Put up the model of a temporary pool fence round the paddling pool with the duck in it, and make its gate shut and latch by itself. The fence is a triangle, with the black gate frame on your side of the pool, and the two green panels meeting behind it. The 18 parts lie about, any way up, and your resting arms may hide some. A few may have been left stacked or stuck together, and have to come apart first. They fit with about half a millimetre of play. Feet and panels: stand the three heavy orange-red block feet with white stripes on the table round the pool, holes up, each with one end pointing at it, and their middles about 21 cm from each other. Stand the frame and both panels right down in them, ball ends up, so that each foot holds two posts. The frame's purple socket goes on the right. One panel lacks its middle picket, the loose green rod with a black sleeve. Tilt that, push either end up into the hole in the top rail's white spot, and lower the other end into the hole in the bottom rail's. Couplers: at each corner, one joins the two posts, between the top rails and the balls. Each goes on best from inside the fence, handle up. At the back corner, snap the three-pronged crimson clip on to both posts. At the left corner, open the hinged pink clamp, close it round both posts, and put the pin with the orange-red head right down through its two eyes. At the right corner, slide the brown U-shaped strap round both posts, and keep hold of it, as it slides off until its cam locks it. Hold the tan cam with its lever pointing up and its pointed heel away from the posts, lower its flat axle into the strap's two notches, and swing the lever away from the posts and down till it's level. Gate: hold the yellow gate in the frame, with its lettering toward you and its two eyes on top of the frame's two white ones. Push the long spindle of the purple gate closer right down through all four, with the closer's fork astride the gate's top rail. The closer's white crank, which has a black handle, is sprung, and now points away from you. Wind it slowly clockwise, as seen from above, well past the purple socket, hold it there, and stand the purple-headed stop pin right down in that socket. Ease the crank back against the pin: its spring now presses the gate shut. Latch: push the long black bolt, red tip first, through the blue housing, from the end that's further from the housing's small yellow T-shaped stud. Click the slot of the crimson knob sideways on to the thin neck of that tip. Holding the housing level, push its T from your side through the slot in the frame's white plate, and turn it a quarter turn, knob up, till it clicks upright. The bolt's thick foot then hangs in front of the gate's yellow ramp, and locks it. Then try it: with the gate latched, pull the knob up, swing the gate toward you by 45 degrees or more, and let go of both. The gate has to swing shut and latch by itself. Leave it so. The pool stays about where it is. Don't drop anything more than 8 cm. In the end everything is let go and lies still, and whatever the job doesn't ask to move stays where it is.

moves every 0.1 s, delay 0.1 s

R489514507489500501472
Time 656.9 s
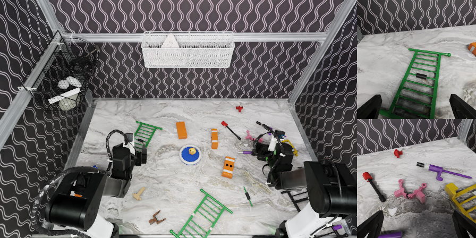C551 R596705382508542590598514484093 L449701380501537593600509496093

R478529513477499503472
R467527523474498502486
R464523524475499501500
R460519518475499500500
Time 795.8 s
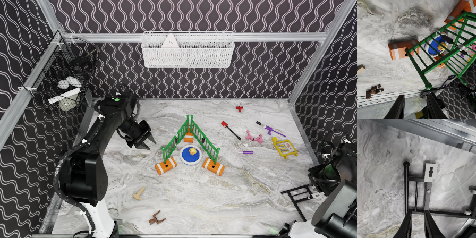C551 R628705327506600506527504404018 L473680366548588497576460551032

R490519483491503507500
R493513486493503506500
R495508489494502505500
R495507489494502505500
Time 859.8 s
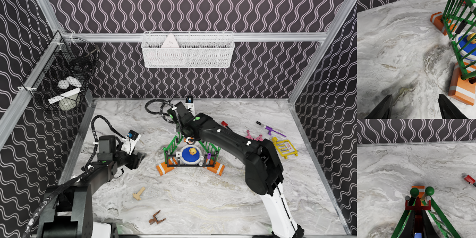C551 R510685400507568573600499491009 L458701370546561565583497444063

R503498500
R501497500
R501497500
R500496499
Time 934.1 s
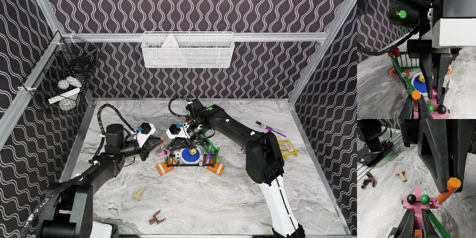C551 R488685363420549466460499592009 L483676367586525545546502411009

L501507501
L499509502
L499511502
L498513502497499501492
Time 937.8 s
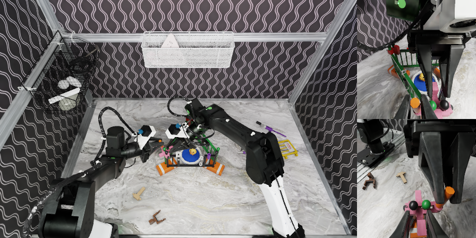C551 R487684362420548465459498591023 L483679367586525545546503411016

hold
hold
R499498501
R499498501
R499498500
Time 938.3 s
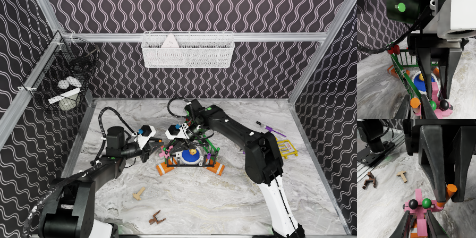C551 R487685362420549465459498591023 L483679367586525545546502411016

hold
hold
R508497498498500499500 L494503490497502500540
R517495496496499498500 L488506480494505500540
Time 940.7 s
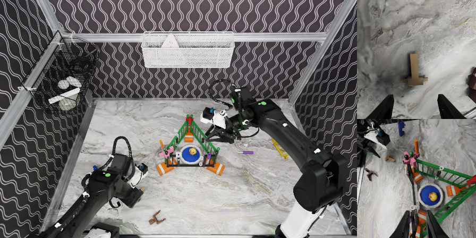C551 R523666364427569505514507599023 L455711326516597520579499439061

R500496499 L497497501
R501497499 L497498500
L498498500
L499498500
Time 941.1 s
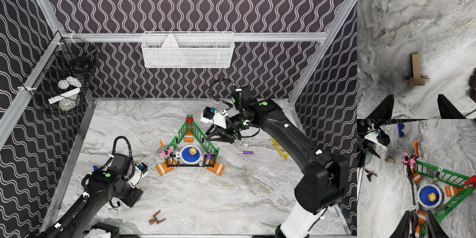C551 R523664364427568507514506599023 L454711327515596521579501439061

L499498499
hold
hold
hold
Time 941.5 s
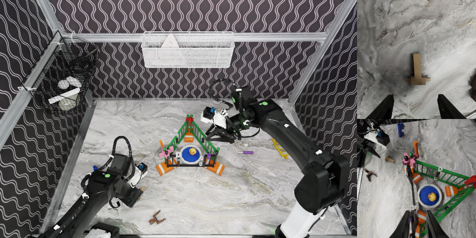C551 R523664364427568507514506599023 L454710326515596522579502439061

hold
hold
hold
hold
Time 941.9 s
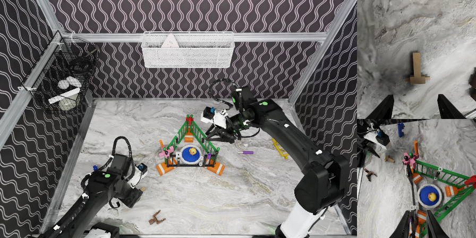C551 R523664364427568507514506599023 L454710326514597521579502439061

L505508509500497501500
L509517517500493503500
L510522517500494503500
L507523515500495502500
L502521506500496501500
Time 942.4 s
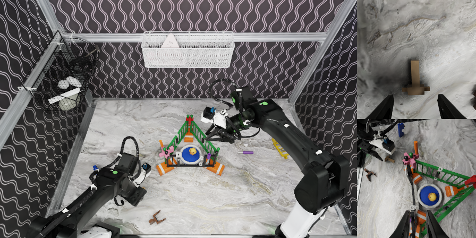C551 R523664364427568507514506599023 L456715328511598518581502441061

L498523496497498502500
L498519492496499502500
L498513495497499501500
L499507498
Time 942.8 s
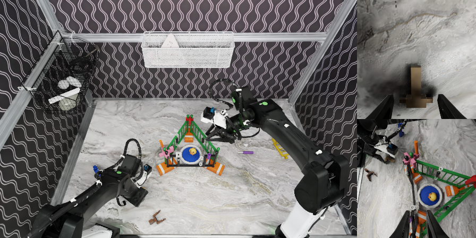C551 R523665364427568506514506599023 L456720328510598516582501443061

L499506498
L499507497
L499507497
L499506497
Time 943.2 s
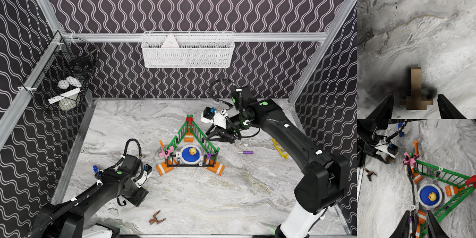C551 R523665364427568506514506599023 L456721328510598516582501443061

L499503498
hold
hold
hold
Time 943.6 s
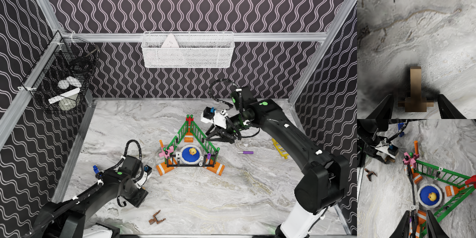C551 R523665364427568506514506599023 L456721328510598516583501444061

L500501499500501501472
L500501499500501501472
L500500499500501500485
L500500499500500500492
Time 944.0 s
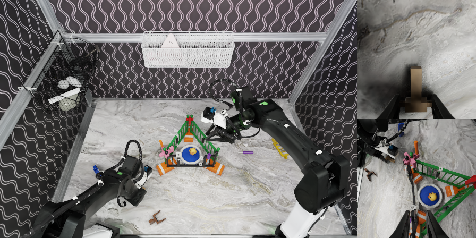C551 R523665364427568506514506599023 L456721328509598516582502443043

L500500499500500500492
L499500499500500500492
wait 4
R499508492511493482506 L496494489495500502490
R498517484521486465506 L492488478490500503490
R486508472531478458500 L507474488494500494490
R479496466536472459500 L524461504499500485490
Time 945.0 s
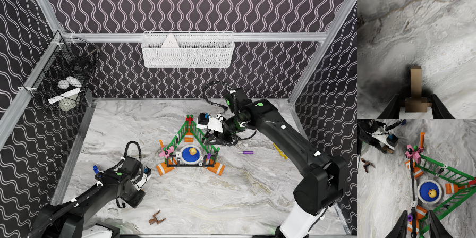C551 R519667358442581507500491600029 L455720323508599510582500443043

R482483466539471462500 L547440520511504472490
R487474469541471465500 L561426526518506464490
R492466470543472467500 L565417517520510459490
R496460470545472469500 L565412508520513458490
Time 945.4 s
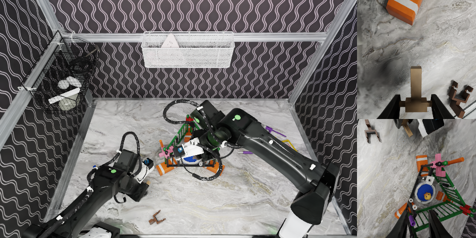C551 R507662342464591522457463582029 L468702330535591524578487439043

R499452468547472471500 L560409497519517458490
R502446467548473473500 L556403490519519459490
R504436466550474477500 L549400479519522460490
R505430466552475480500 L543398470520524461490
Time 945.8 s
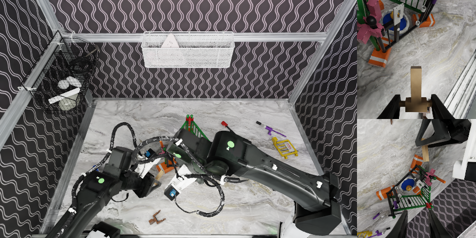C551 R501649324472584547423451540029 L482678327568566531561473425043

R491425453545473494500 L533403463520525466490
R476422441538471507500 L525408458520524470490
R486453469526481504500 L516423463519519477490
R500484503518494498500 L509436468517515482490
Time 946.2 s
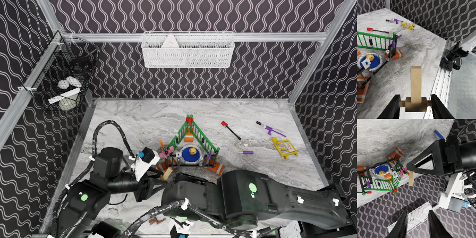C551 R494631302452565559416446491029 L489654316589538525536474411043

R507499524513504496500 L506456480512510488490
R504499521510505498500 L505469488508507491490
R500492511507503502500 L504476493507505494490
R499488508506503504500 L503478495506504494490
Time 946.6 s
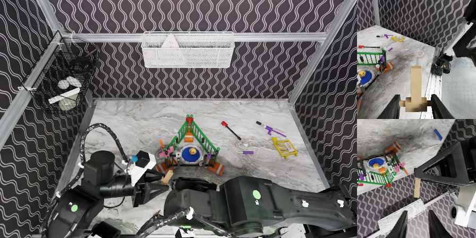C551 R496634307457564563413453488029 L490648312592531522530476408043

R500488508506503504500 L503479496506504495490
R501489507506503504500 L503479496506504495490
R501490506505503503500 L502481497506503496490
R502493504503503502500 L502487498505502497490
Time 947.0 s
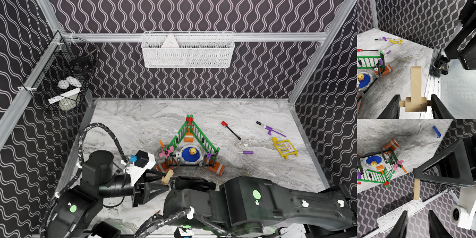C551 R496632308456561566414451488029 L490644311594527521527479406043

R500496502 L501495499
R500497501
hold
hold
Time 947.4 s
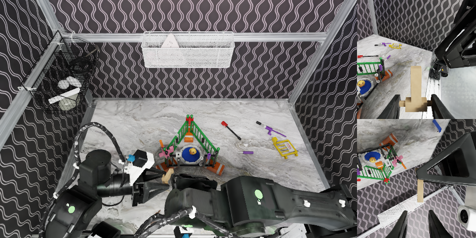C551 R496630309457559568414451488029 L490643311595525521526481405043

R499502499 L500502500
R499503499 L500502500
R499503499 L500502501
R499503499 L500502501
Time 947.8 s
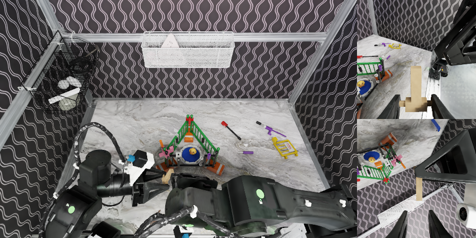C551 R496630309456559568414450488029 L491642311595525520525481405043

R499503499 L499502501
R499504499 L499502501
R499504499 L499502501
R499502499 L500502501
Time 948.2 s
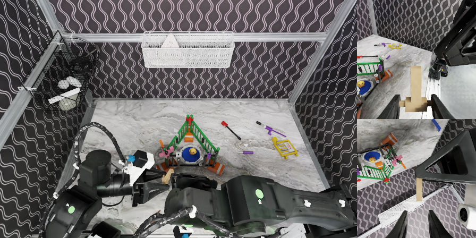C551 R496630309457559568414450489029 L491642311595525520525481405043

R499502499
hold
L499502501
L499502501
hold
R490504503500498502500
R480508507501498504500
R479511511501498504500
R482509514501498504500
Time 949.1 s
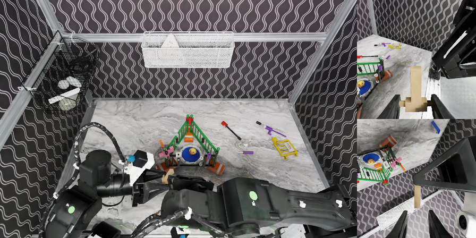C551 R493633309456559567414450488029 L491643311595525520525481405043

R489508516501500502500
R495509516501501500500
R498505511
R499502507
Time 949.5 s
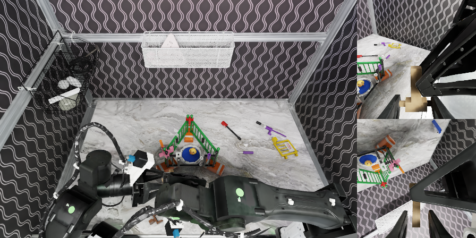C551 R491637313457559568414451488029 L490643311595526520525480405043

R499499504
R499498504
R499498504
R500499504
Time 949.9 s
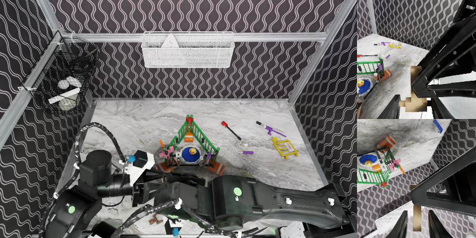C551 R490638314457559568414451488029 L490643311595526520525480405043

R500498503
R501498502
R501496501
R501497500
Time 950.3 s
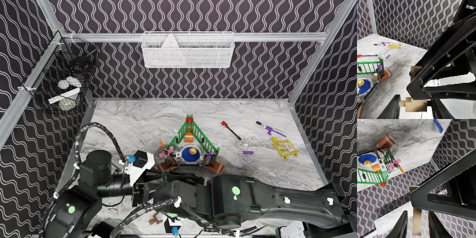C551 R490638314457559568414451488029 L490643311595526520525480405043

R502497500
R502497500
R502498500
hold
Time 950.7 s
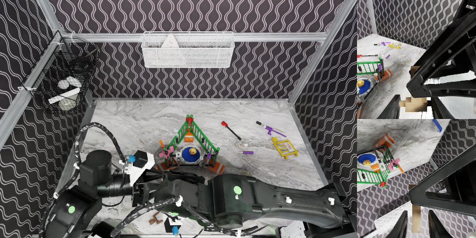C551 R490637315456559568414450488029 L490643311595526520525480405043

hold
hold
R500501500500500500471
R500501500500500500471
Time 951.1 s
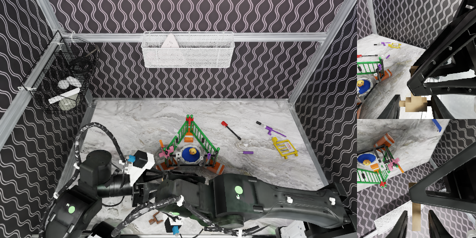C551 R490637315457559568414451488011 L490643311595526520525480405043

R500500500500500500489
R499499499500500501491
R499499499500500501491
R499499499500500501491
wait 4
L501499500499500500516
